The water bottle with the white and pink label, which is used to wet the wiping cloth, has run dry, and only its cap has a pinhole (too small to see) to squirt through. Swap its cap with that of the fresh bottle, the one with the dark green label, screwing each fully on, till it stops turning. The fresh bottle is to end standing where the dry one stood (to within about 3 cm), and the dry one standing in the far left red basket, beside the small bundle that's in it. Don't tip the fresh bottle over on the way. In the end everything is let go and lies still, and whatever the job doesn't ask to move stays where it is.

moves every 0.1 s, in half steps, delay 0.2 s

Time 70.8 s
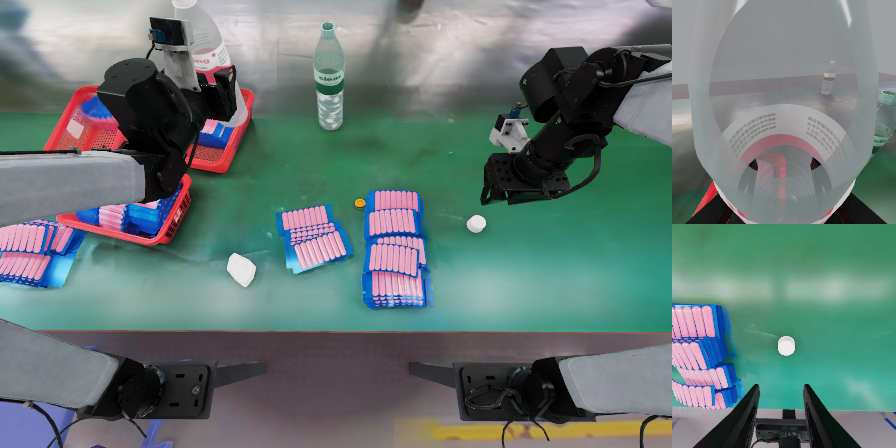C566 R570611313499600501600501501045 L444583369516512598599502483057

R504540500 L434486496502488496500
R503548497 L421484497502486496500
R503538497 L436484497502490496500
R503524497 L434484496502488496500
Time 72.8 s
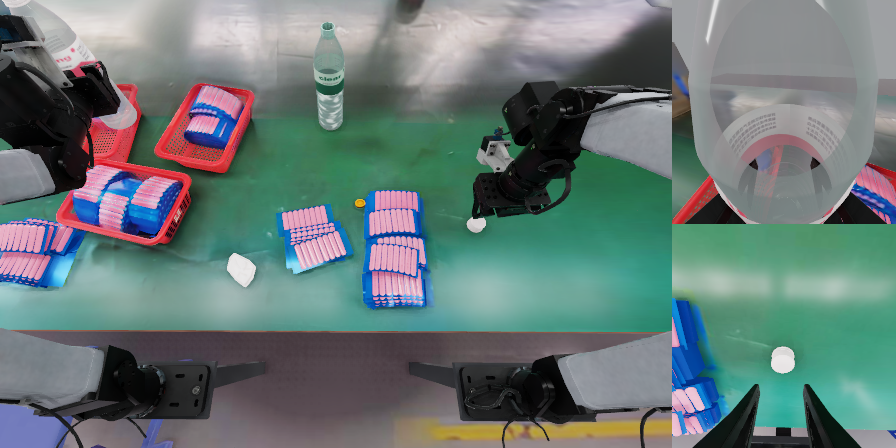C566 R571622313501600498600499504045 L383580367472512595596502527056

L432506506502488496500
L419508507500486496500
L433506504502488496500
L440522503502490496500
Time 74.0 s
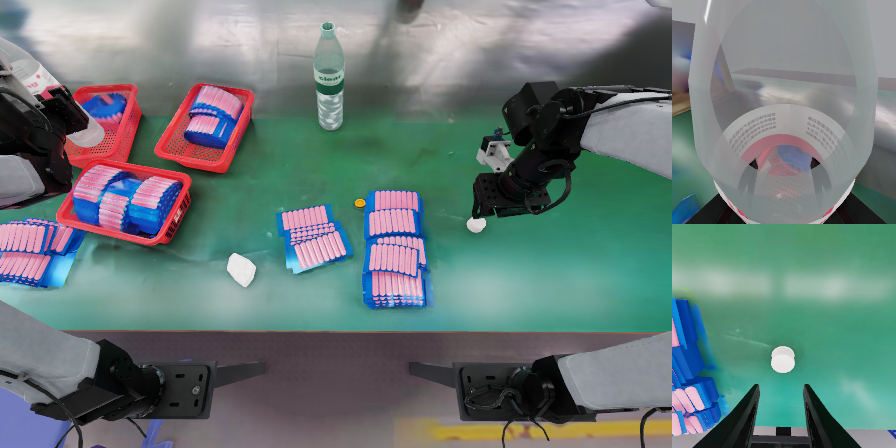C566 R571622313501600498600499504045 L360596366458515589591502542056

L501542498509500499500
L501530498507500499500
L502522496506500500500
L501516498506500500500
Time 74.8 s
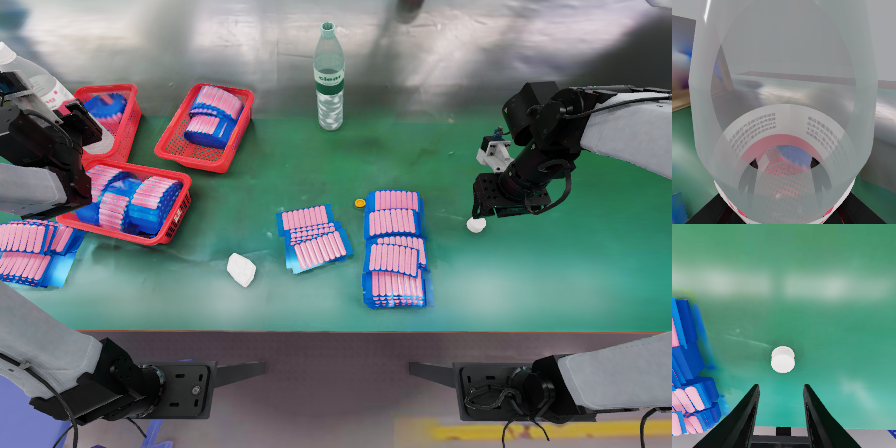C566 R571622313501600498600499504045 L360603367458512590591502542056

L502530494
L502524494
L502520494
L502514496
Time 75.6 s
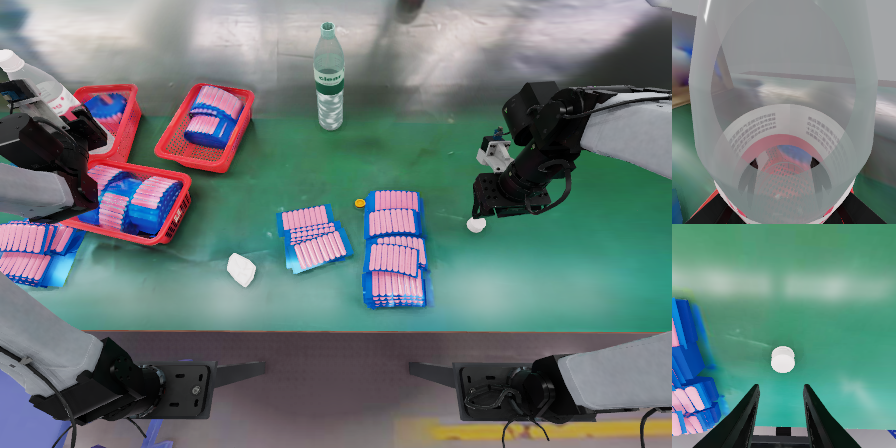C566 R571622313501600498600499504045 L360606367458511590591502542056

L501508498
L501508498
L501508498
L501508498
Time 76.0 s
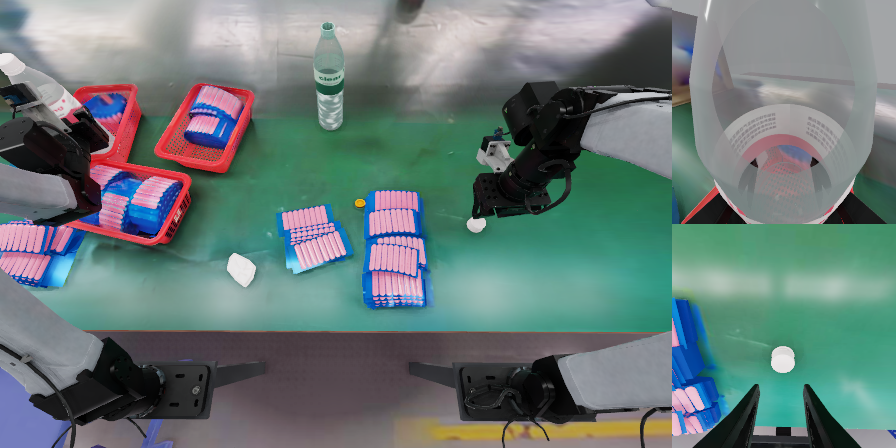C566 R571622313501600498600499504045 L360607367458510590590500543056

L500508500
L500508500
L500508500
L500506500
L500508500
L500506500
L500506500
L500506500498500499538
L500508500498500499538
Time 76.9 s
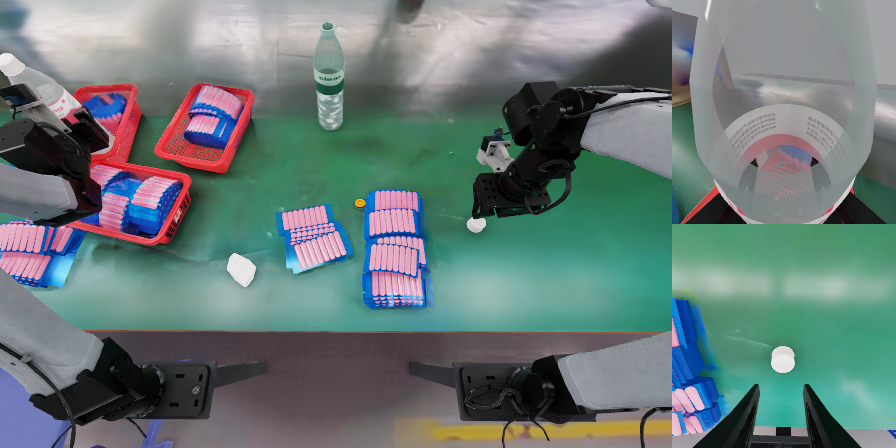C566 R571622313501600498600499504045 L360607366457510590590500543056

L501510498496500500523
L501514498
L501514498494500500500
L501514498494502500500
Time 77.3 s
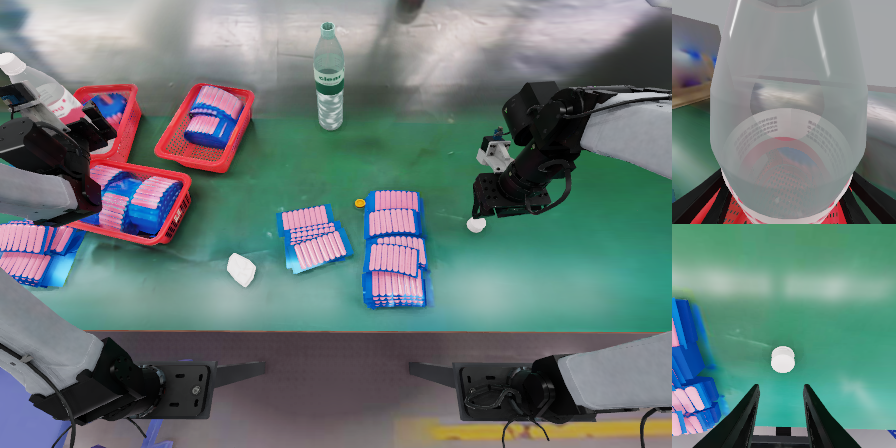C566 R571622313501600498600499504045 L360606367457508590590500543094

L509502478494502500500
L520488458
L529470436
L531434431
L531414431507500505500
L522434453507502505500
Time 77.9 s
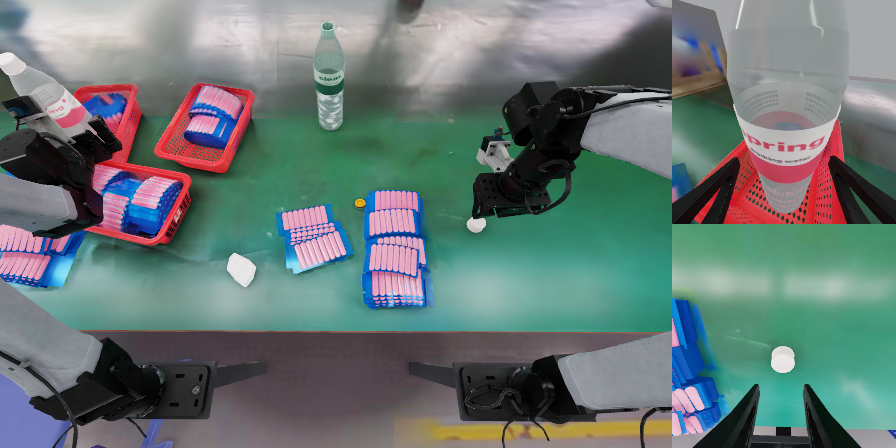C566 R571622313501600498600499504045 L364607358458514589590500543094

L538454462503506503500
L557470468499510502500
L571472465497512501500
L585466488501516503500
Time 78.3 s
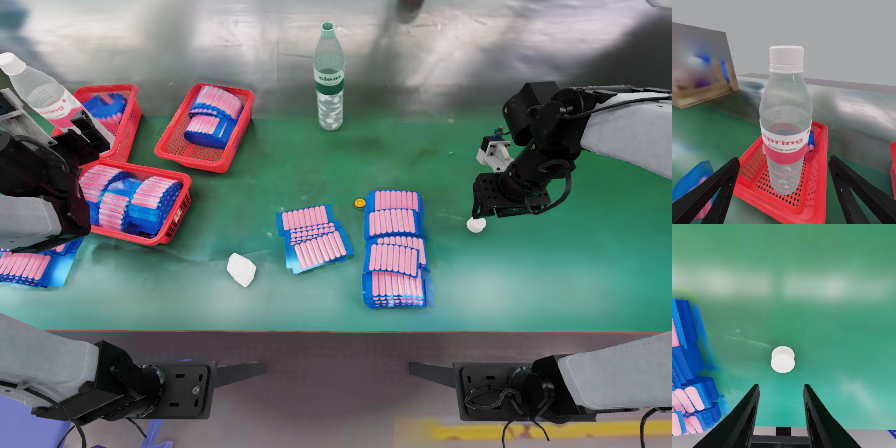C566 R571622313501600498600499504045 L367599350458512590590500543094

L592472509501520503500
L596488519499520502500
L569498512497514501500
L566494508499512502500
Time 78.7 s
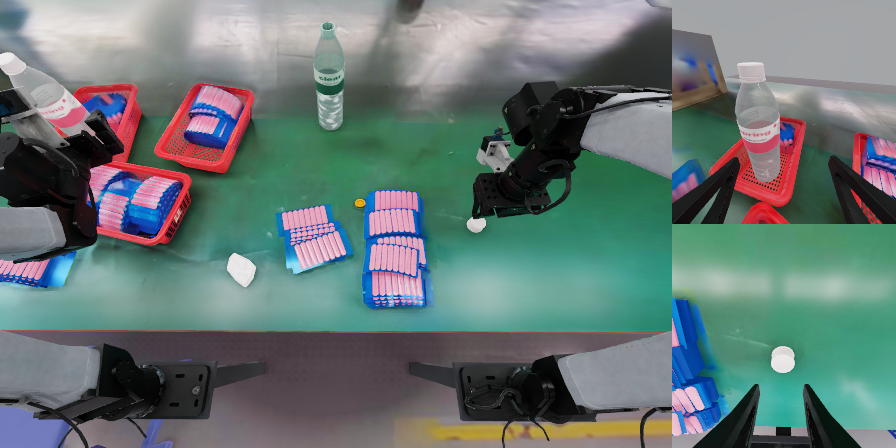C566 R571622313501600498600499504045 L382595351468511594595500533094

L570490510502514501500
L585490514502516501500
L569488512502514501500
L565488510502514501500
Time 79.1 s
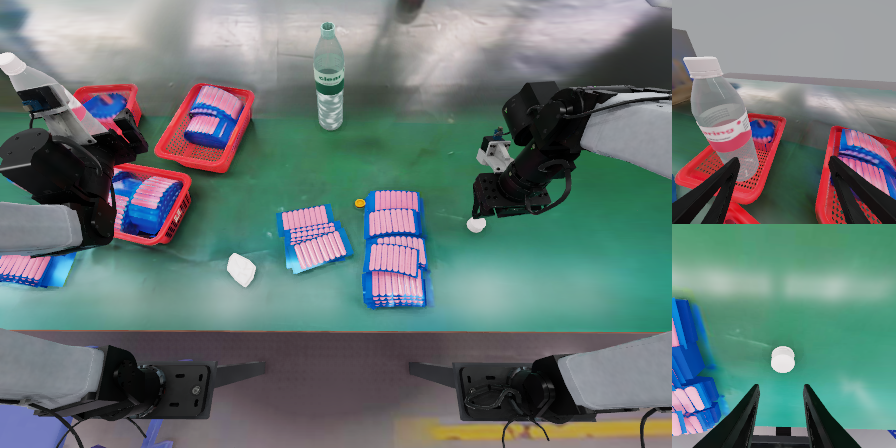C566 R571622313501600498600499504045 L391596353474512596597500526094

L567490511502514501500
L583490514502516501500
L571488513502514501500
L567490511502514501500
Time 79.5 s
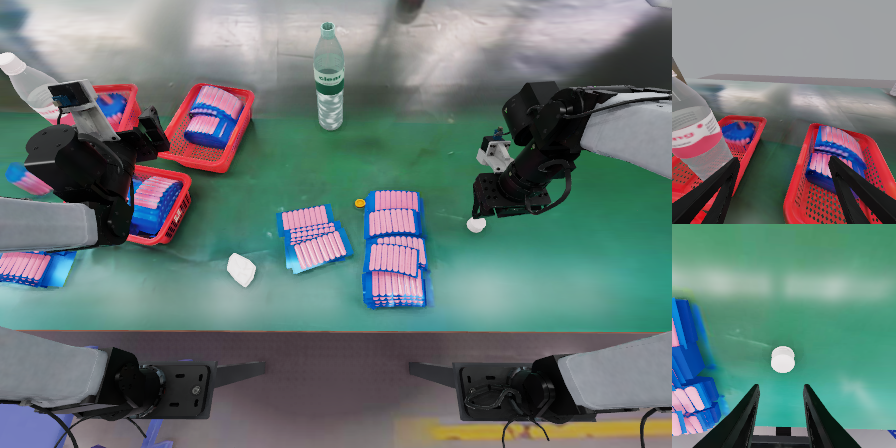C566 R571622313501600498600499504045 L404596356484512598599500516094

L569490512502514501500
L583492515502516501500
L570492514502514501500
L568494514502514501500
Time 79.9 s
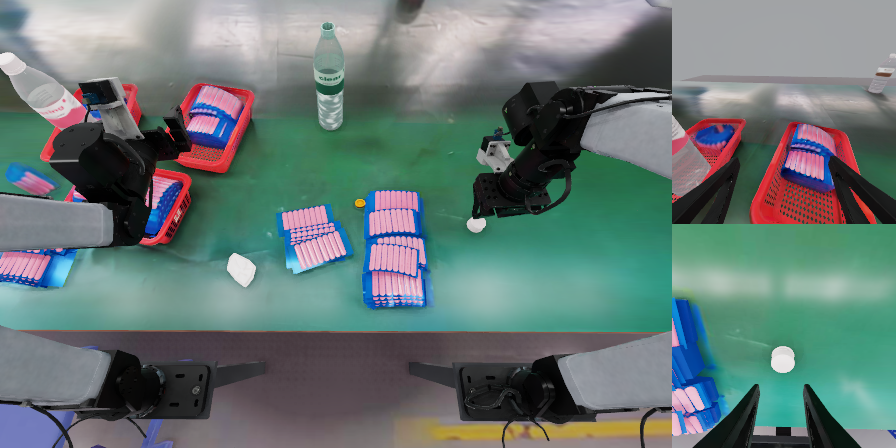C566 R571622313501600498600499504045 L414596357492511599600500508094

L571494511502514501500
L586494513502516501500
L571492511502514501500
L569492507503512499500
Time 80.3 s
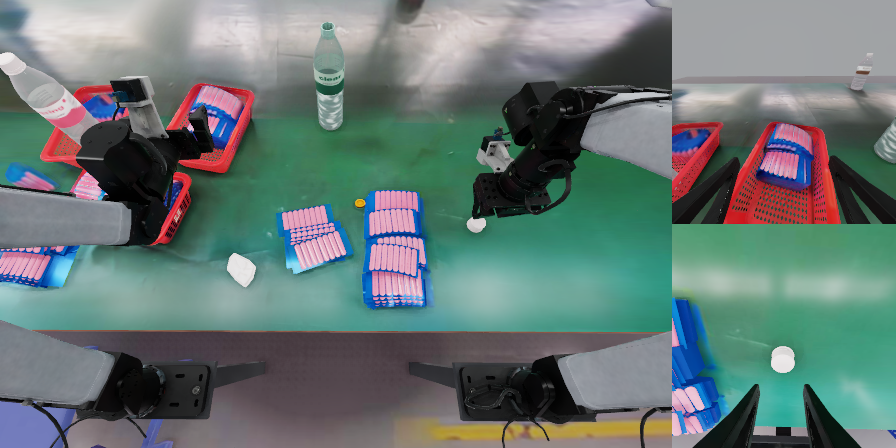C566 R571622313501600498600499504045 L428597358502512599600501498094

L569494505503514499500
L587498504502516501500
L572494504503514499500
L570492504504514500500
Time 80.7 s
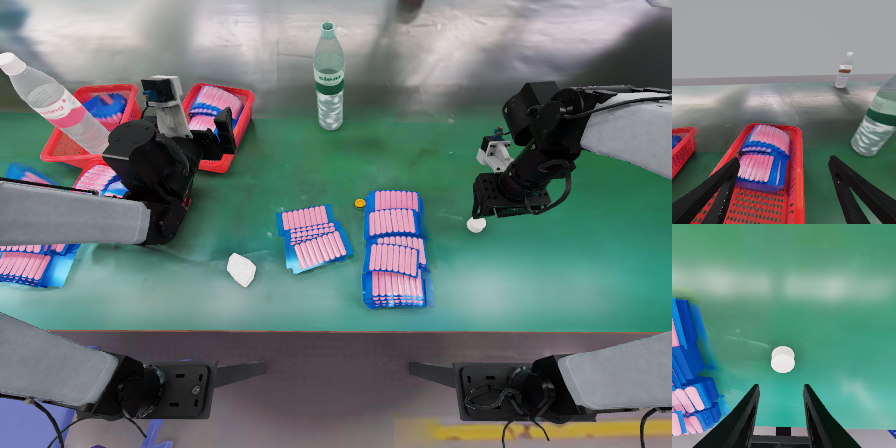C566 R571622313501600498600499504045 L440598358511512599599501489094

L571490502504514500500
L586492502504516500500
L574488501505514498500
L571488502505514498500
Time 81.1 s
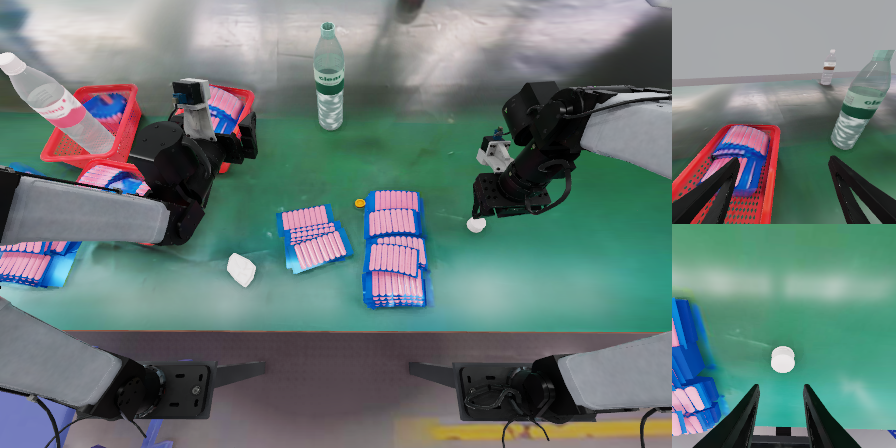C566 R571622313501600498600499504045 L451599358519513597598501481094

L574490501505514498500
L589490501505518498500
L574488499505514498500
L571490506505514498500
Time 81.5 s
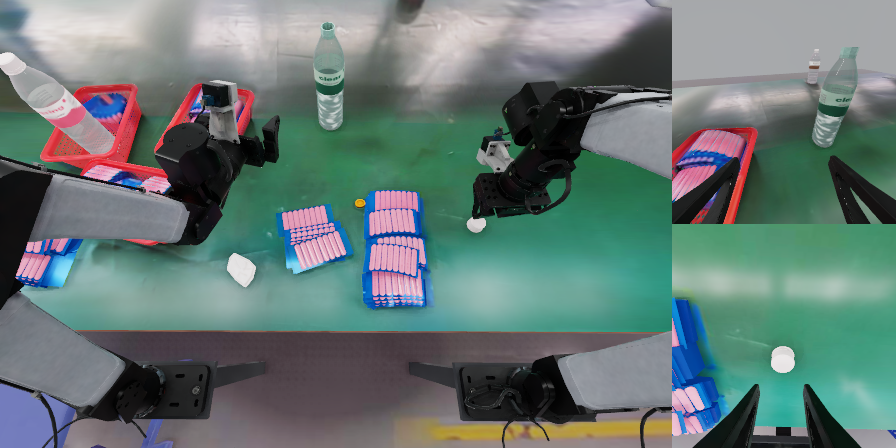C566 R571622313501600498600499504045 L463600358527513595596501472094

L564494512505514498500
L569498516503516497500
L567498511503518497500
L553492507503514497500
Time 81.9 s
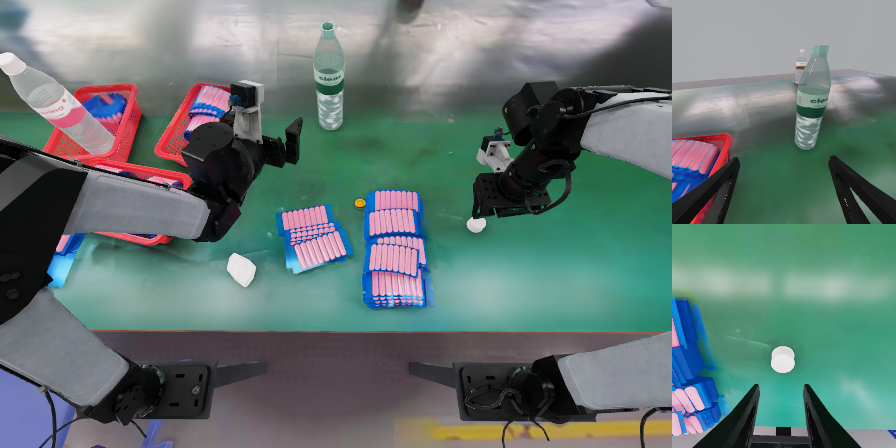C566 R571622313501600498600499504045 L471601359533513594594501467094

L544494510503514499500
L536498513503512499500
L532502516503512499500
L531504513500512500500
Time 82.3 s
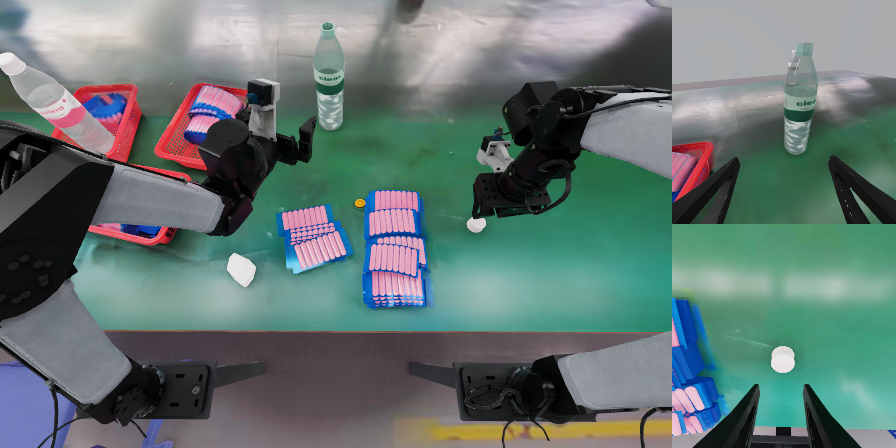C566 R571622313501600498600499504045 L477602361538511592592501462094

L528502512501512498500
L525496513503510499500
L525500513503510499500
L523500512502510501500
